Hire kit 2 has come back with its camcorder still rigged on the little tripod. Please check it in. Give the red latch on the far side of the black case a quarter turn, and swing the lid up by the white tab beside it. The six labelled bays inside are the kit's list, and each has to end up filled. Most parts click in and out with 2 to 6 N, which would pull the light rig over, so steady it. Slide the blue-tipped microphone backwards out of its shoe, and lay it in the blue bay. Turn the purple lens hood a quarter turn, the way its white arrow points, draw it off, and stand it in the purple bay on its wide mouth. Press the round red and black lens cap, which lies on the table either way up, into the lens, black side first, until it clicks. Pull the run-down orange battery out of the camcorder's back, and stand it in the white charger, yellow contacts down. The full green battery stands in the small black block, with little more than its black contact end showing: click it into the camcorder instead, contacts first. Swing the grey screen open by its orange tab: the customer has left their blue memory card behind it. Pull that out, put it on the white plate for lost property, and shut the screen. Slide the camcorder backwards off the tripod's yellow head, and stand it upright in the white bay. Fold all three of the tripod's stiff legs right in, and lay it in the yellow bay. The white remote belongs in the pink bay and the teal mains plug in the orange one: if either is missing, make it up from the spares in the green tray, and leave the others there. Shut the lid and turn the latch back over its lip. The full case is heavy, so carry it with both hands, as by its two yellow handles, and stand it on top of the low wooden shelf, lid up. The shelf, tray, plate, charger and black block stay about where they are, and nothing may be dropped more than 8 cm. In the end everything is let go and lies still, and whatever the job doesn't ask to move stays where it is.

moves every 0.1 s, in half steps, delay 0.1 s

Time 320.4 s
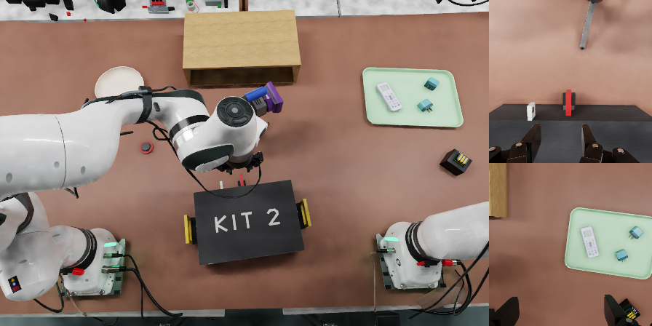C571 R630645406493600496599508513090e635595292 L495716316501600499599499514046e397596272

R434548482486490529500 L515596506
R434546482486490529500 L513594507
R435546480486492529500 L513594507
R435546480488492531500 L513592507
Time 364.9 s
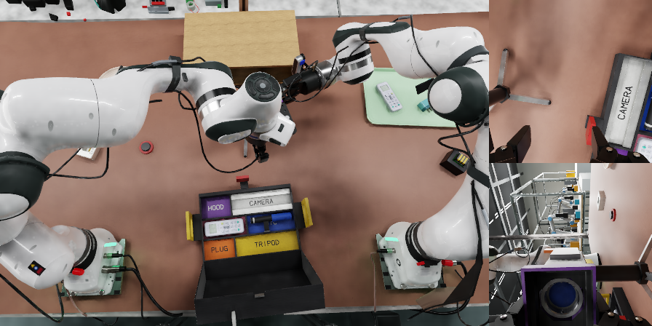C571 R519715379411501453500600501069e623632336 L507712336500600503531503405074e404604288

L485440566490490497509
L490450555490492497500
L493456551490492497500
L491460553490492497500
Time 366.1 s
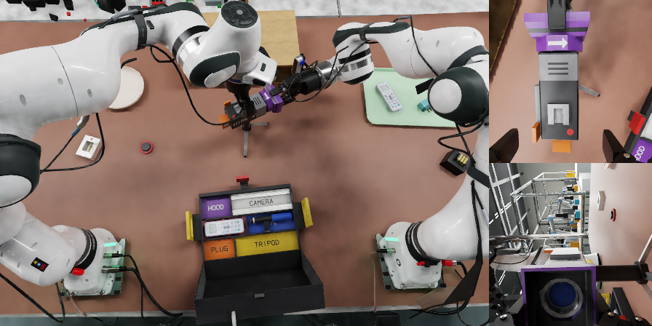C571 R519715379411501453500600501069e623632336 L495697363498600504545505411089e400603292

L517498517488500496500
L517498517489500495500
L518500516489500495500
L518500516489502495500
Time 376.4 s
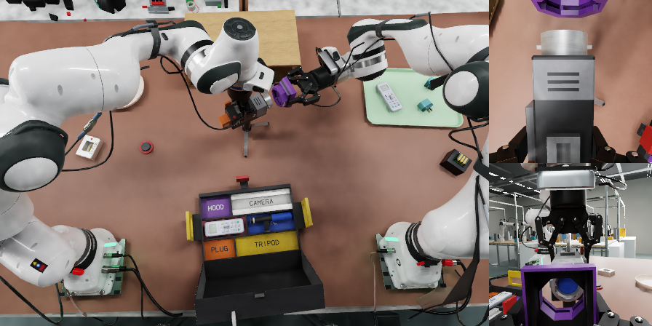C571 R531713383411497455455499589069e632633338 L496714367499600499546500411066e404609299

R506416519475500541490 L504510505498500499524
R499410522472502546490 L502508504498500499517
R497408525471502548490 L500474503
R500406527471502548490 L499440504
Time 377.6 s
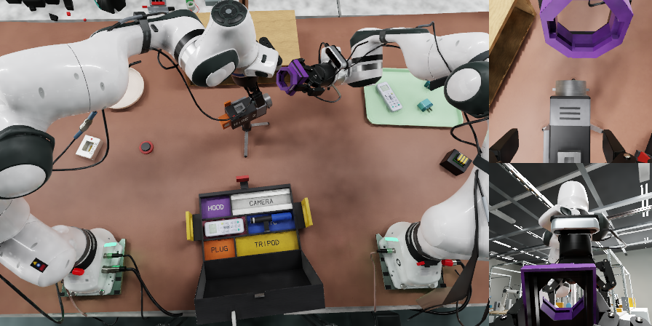C571 R533690383422454458454499589069e637642342 L506699374518598511547501412089e401606295

R502488521494502505490 L510454493520502455500
R502494514 L510452493520502455500
R500498507 L511452495523502455500
L510452497524502456500
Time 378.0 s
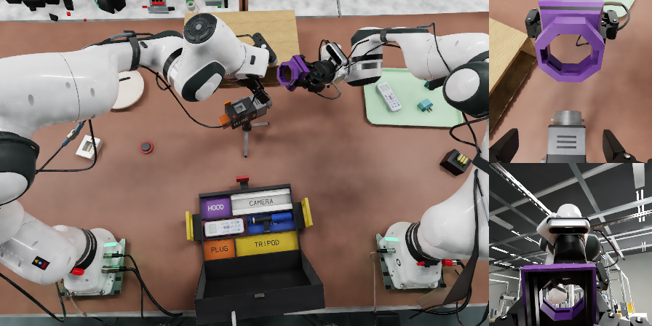C571 R533688385423451460455500589069e637643342 L513694376542588521547500412089e398602291

L507454500524502456500
L506456502524500460500
L494466501517500473500
L495472504515500476500
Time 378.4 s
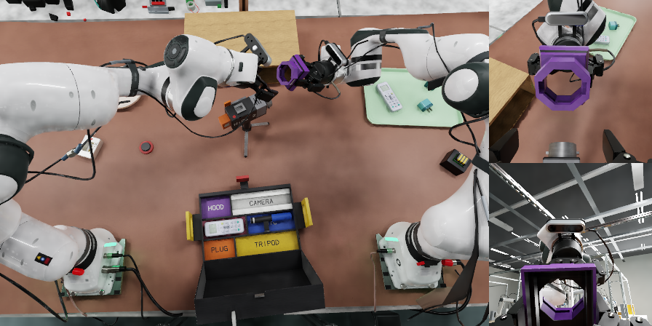C571 R533688386423450461455500589069e637643343 L519688378561573531546499411089e396602291

L500476507514500478500
L503478510514500478500
L502486511511500481500
L502490511510500483500
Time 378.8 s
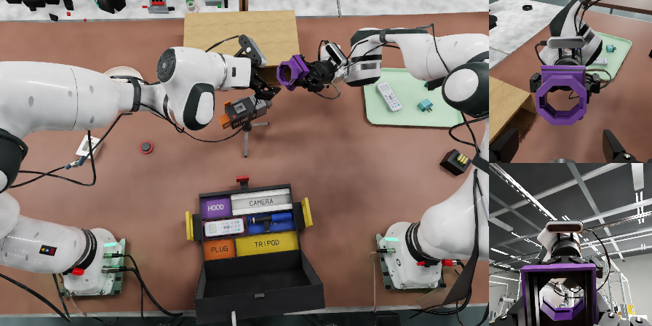C571 R533688386423450461455500589069e637643343 L521684378570562536546500411089e393603295

L502490511509498484500
L501490508509500484500
L504490505509500484500
L499492502507502490500
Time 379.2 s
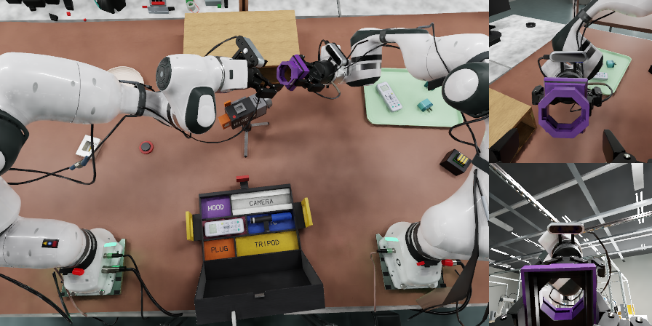C571 R533688386423450461455500589069e637643343 L523682380575554539547499412089e391606302

L494496501506502495500
L491496499
L490494497506502502500
L491492496505502504500
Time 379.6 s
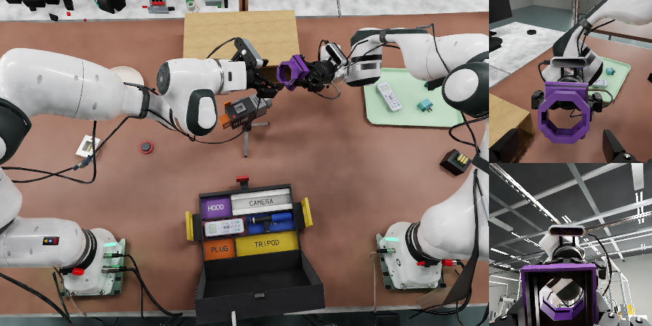C571 R533688386423450461455500589069e637643343 L524683381577551539547497412089e389609307

L491492496505502504500
L488494496
L488494496
L488498496
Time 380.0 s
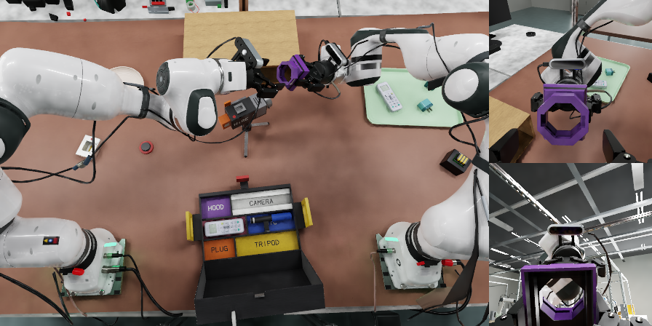C571 R533688386423450461455500589069e637643343 L524682381577550539546499411089e389609307

L491502496
L492502497
L494500495
L494498498
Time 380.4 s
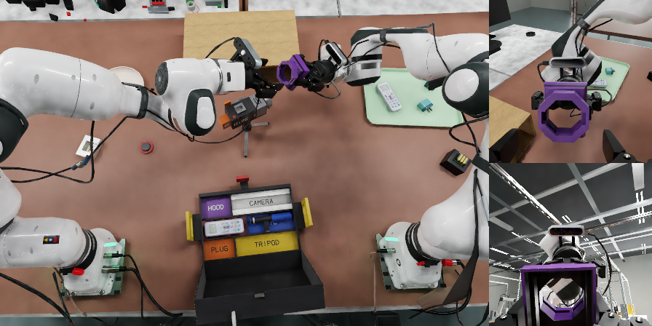C571 R533688386423450461455500589069e637643343 L524682380577550539546500411089e389608307

L496498499
L496498502
hold
hold
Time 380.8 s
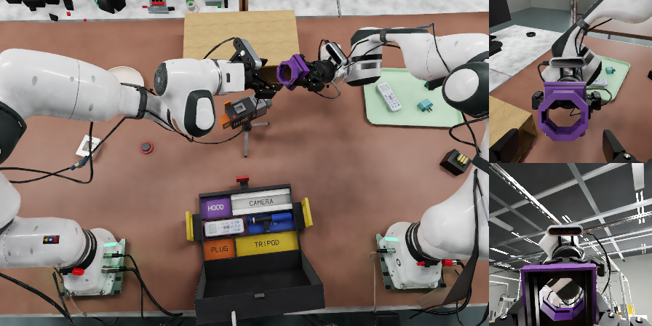C571 R533688386423450461455500589069e637643343 L523681380577550540546501411089e388608306

hold
hold
L504502498
L504502498
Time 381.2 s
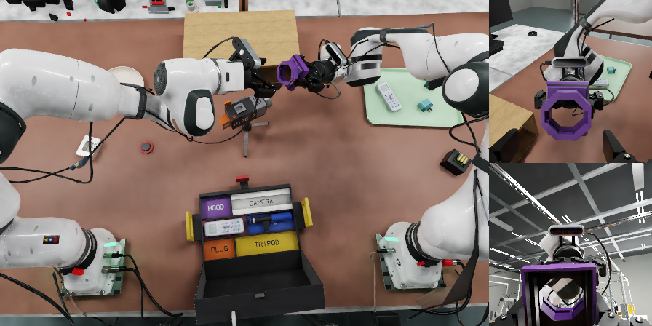C571 R533688386423450461454500589069e637643343 L523681381576551540546501411089e388608305

L504502498
L504500498
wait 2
L520504507
L533510512499502502500
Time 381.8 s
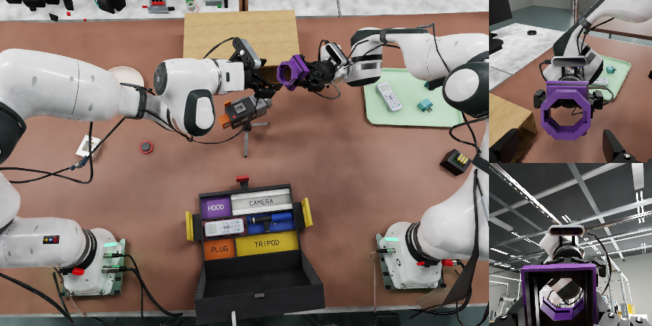C571 R533688386423450461454500589069e637643342 L523682380576551540546500411089e389608305

L536508511
L541506515
L540506516
L531510515
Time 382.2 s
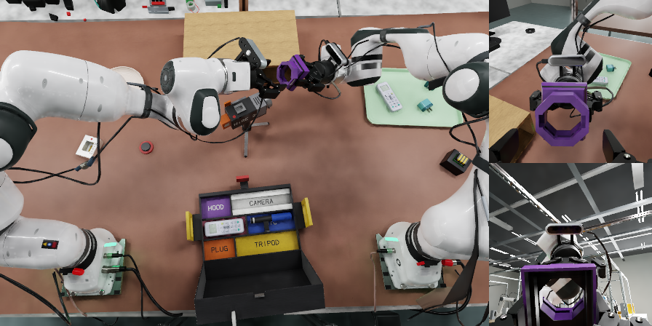C571 R533688386423450461455500589069e637643342 L526683381576552539546501411089e392608305

L530514517
L528518515
L530522517
L527522514
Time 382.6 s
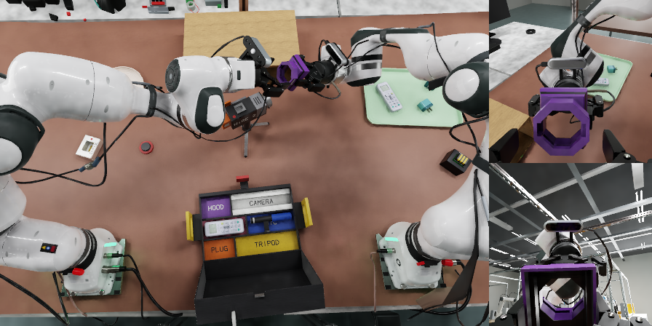C571 R533688386423450461455500589069e637643342 L529683382575552540546501411089e395609304

L528526515
L531528515
L533532516
L531530515
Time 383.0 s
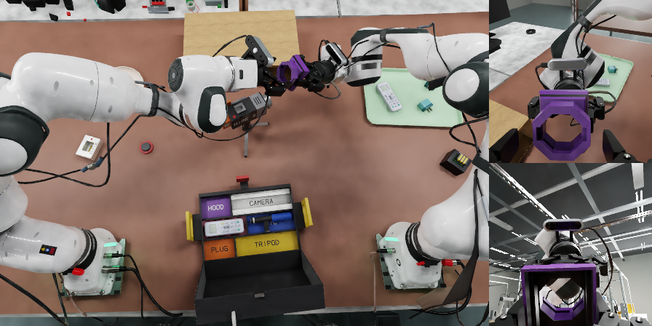C571 R533688386423450461455500589069e637643342 L530684383575552540546502411089e397610305

L528528513
L523526512
L519524511
L517524510
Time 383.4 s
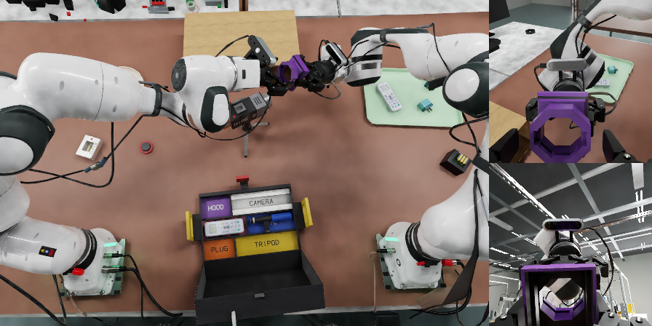C571 R533688386423450461455500589069e637643342 L531684384575552540546501411089e398611306

L517524510
L517522507
L513518507500502500460
L509512504503502500460
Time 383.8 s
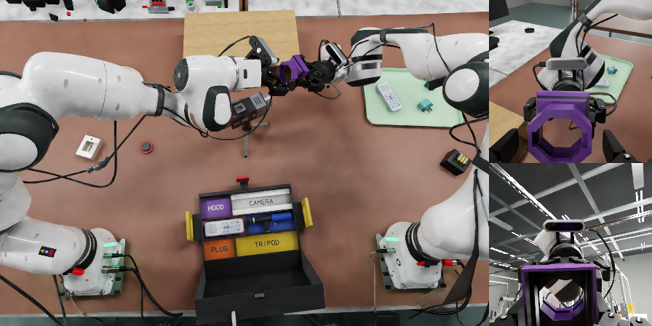C571 R533688386423450461455500589069e638643342 L533686384576552539546499411089e399612307

L503504502503502500460
L499498502503500500460
L498496499503500500460
L497494498503500500460
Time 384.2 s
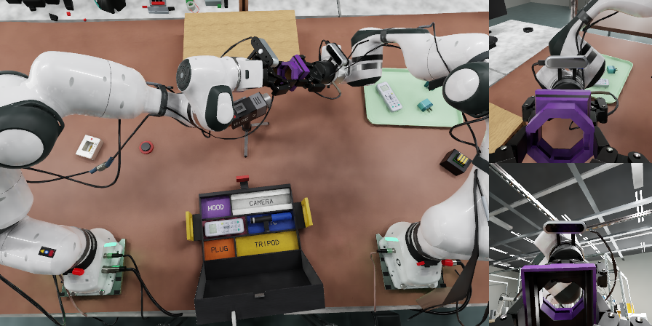C571 R533688386422451461455500589069e638643342 L534688385576552539546499411068e399614309

L497494498503500500460
L497494498
L497496498
L497496498
L497498498
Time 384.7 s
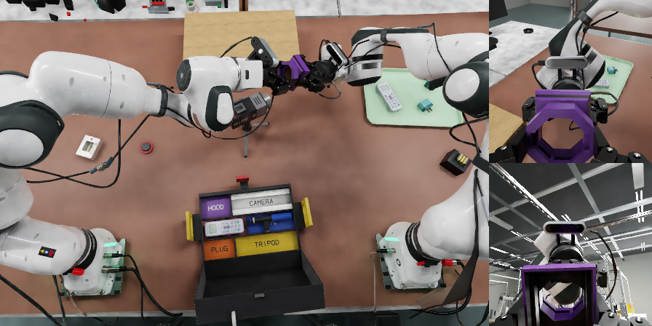C571 R533688386422451461455500589069e638643342 L534687385576552539546500411068e399614309

L497498498
L497500498
hold
hold
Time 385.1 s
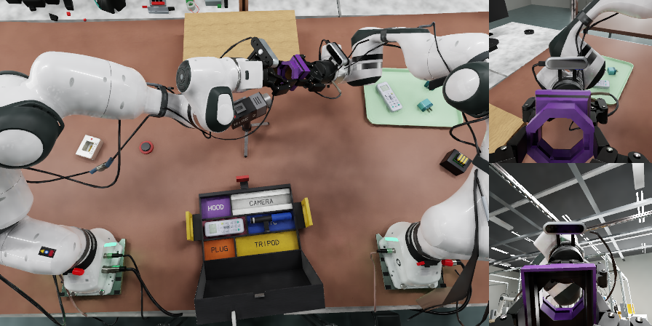C571 R533688386423450460455500589069e638643342 L534687385576551539546500411068e399614309

hold
hold
hold
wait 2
R499502502498500499521
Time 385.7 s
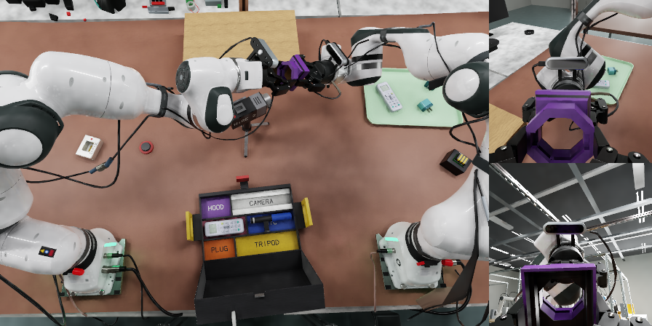C571 R533688385423450460455500589069e637643342 L534687385576551540546500411068e399614309

R499502502498500499522
R502502501498500499522
R502502501498500499517
R505500504
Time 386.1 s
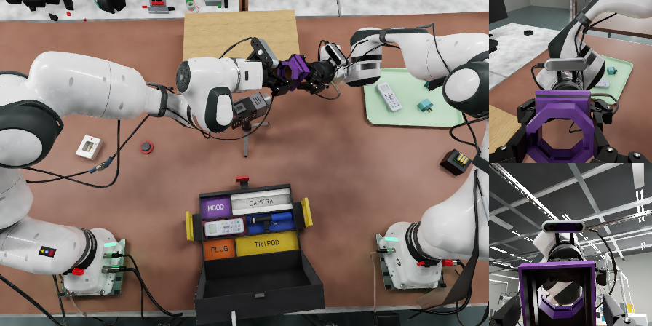C571 R532688385422451461455500589089e637643342 L534687385576551539545501411068e399614309

R508498506
R507498507
R507498507
R508498506
R506498505
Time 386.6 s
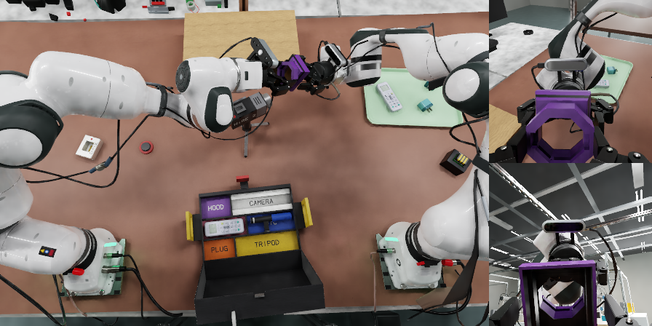C571 R532688385422451461455501589090e637643342 L534687385576551539545501411068e399614309

R505498504
hold
hold
hold
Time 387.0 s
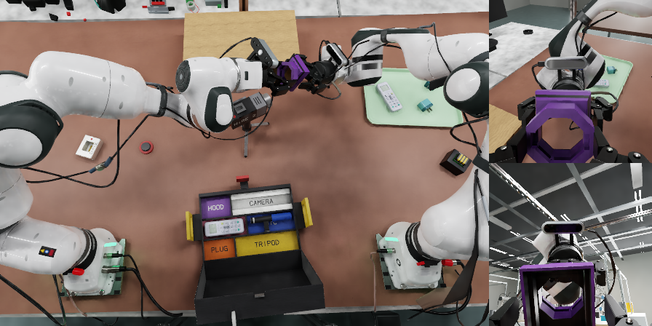C571 R533688386422451461455501589090e638643342 L534687385576551539545501411068e399614309

R513506507
R525514513
R536522518
R546526521
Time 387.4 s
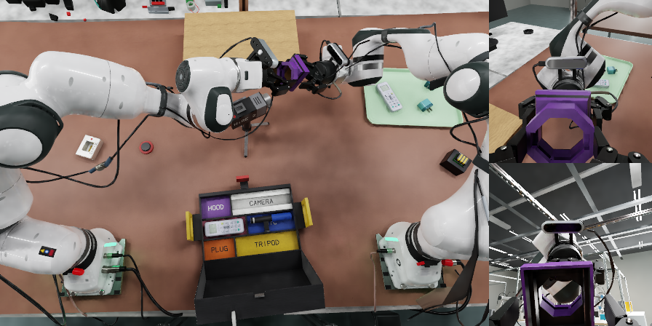C571 R534689387421451462456501590090e638643342 L534687385576551539545500411068e399614309

R546528521 L495468496
R544530517501496506500 L487440493
R536532511501494506500 L486424492
R525526503502492504500 L474410484499500504490
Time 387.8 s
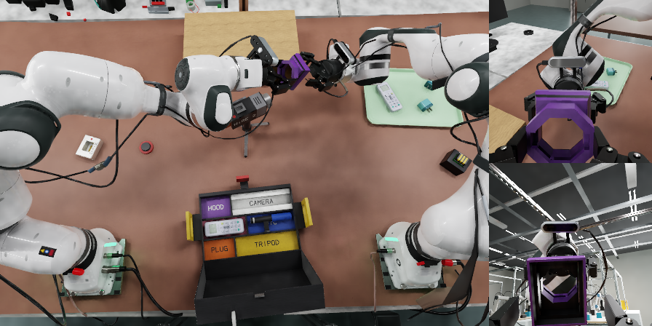C571 R540691390420451464457502590090e640644343 L533684385577551539545500411068e398612307

R516522499502492504500 L467408474498502506490
R509516494503492502500 L469434475498500506490
R507512493503492502500 L462476460498500513490
R506512492503492502500 L461514448496502519490
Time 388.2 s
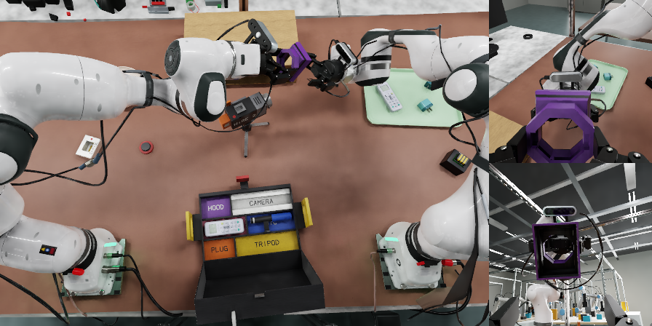C571 R542693392421451464457502590090e641646344 L531671383576553538544501410068e395605299

R506512492503494502500 L457542432495502524490
R504510495502496504500 L456548424496502526490
R501508498 L454544417496504526490
R500504500 L463530432499504522490
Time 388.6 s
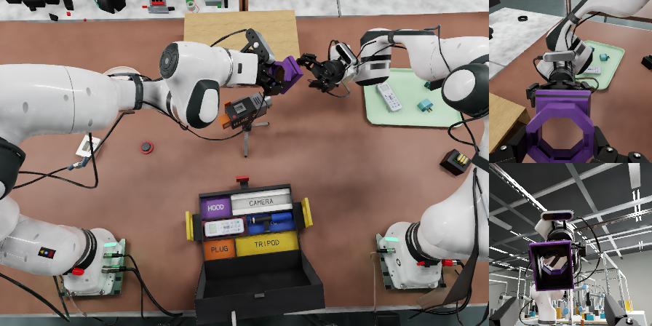C571 R543694391422451461455501589090e641648344 L525678373569564534542502409068e394600289

L460528432499504522490
R496498499 L459532431498506523490
R497496498 L457542422499506526490
R500496497 L466532434500506520490
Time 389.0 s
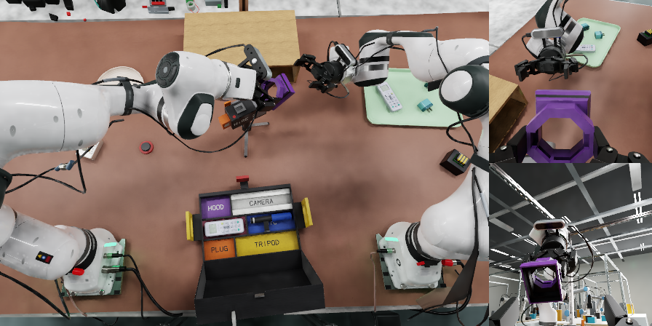C571 R543695391423450461454501589090e641650345 L520683365563571531541504409068e393597281

L464532430500506520490
L462534426500508520490
L458540421498510523490
L466530434499508519490
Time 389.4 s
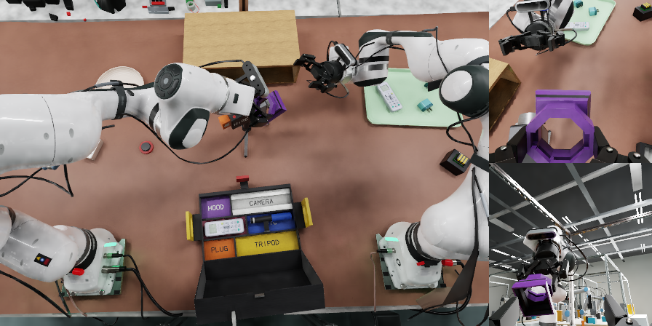C571 R542694391423450461454501589090e641650345 L514689355556578528538505408068e391595275

L465530433500508517490
L464530430499508519490
L461538420499510522490
L469528433500508517490
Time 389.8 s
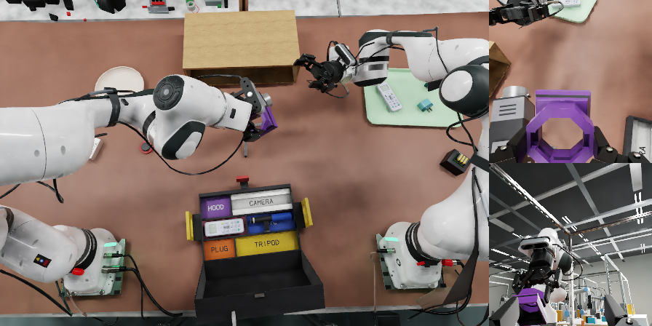C571 R543695391423450461454501589090e641650345 L508695346549584524535506407068e389594270

L469528431500510517490
L465532428500510517490
L463540422500512520490
L471530435501510516490
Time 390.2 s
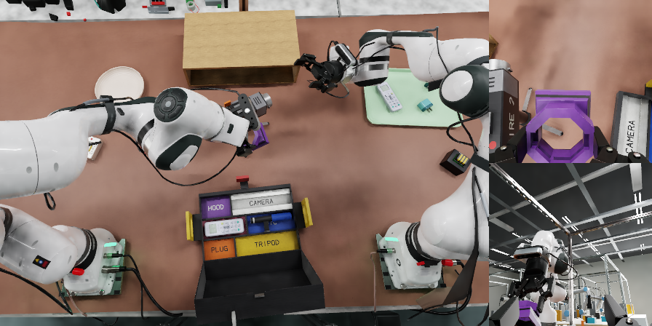C571 R543695391423450461455500589090e641650345 L502702335540589519532506405068e387593265

L470532432500510517490
L469534431500510517490
L463540424499512519490
L472532436499512514490
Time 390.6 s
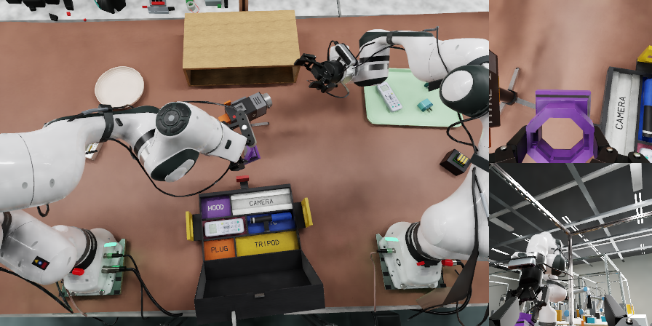C571 R543694391423450461455500589090e641649345 L496709326533593515529506404068e386593261

L471534437498512516490
L470538436498512516490
L467546429499512519490
L474536440499512514490
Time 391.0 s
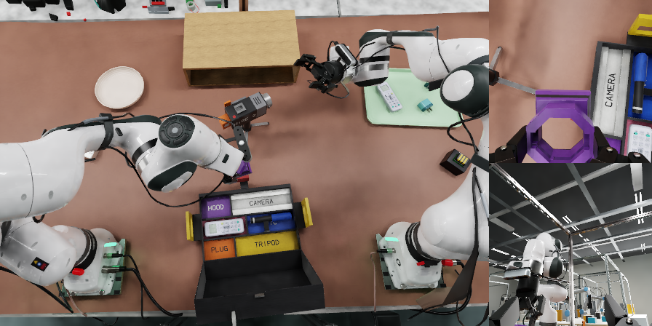C571 R543694390423450461454500589090e641649344 L491715319526596512526505403068e386593260

R498502503 L473540439498512516490
R498502503 L472544440498514516490
L467552437497514518490
L477542446498514513490
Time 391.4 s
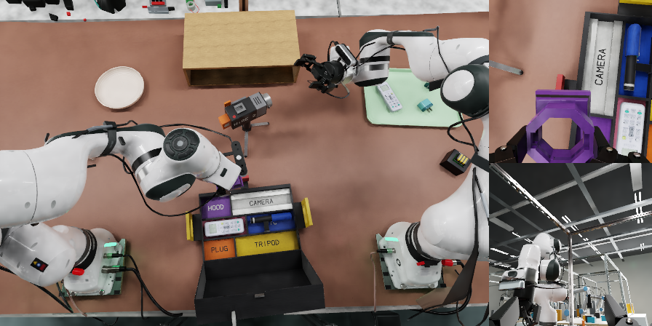C571 R543694390423450461455500589090e641649344 L485722311517598508522504403068e386593259

L480548446497514515490
L482552450497514515490
L486554451495514514490
L492554453493512513490
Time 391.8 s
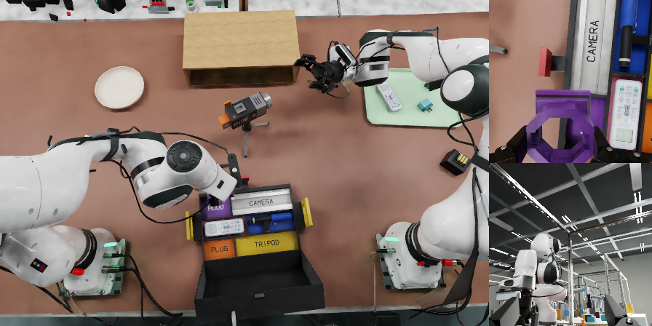C571 R543694390423450461455500589090e641649344 L478729305509599506519504402068e386593259

L499548457493512510490
L505542462493512507490
L510536465494512505490
L512530469495512504490
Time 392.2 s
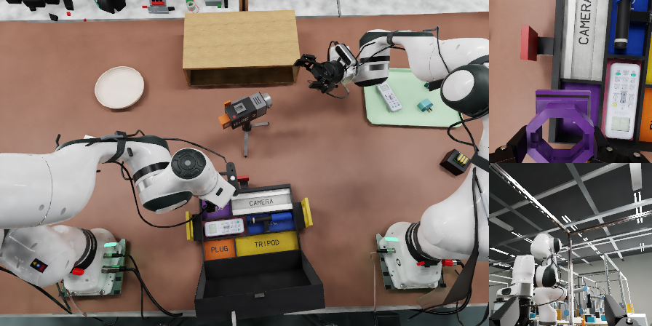C571 R543694390423450461455500589090e641649344 L474735301504600503517502402068e388593262

L513528472495510504490
L514526473496510502490
L514524473498510503490
L514524473498510503490
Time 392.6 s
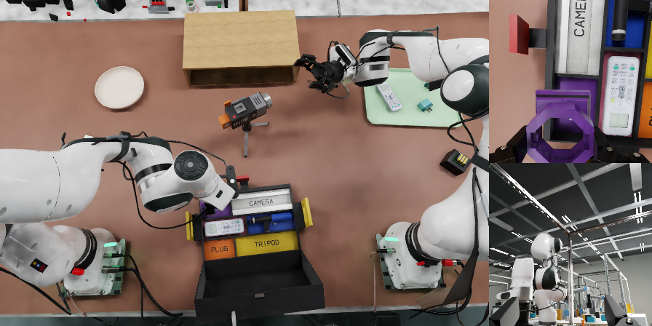C571 R543694390423450461455500589090e641649344 L472738300501600501516501401068e389593264

L516520474496510502490
L519516477497510500490
L520512480498510499490
L521508481498510499490
